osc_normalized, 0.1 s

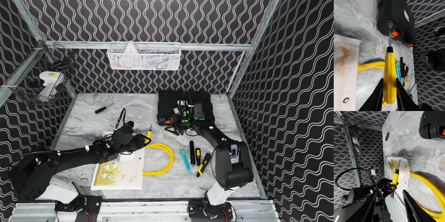R 342 -75 178, 13 91 -40, -1 -40 -92, 51. L 287 14 120, 53 -62 -57, 1 -67 74, 21. Camera -133 -84 893, 63 0 -78, 4 -100 3

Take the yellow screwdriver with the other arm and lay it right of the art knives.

[0.001, 0.006, -0.002, 0.004, 0.004, 0.000, -0.09, 0.002, -0.007, 0.000, -0.004, 0.000, 0.002, 0.77]
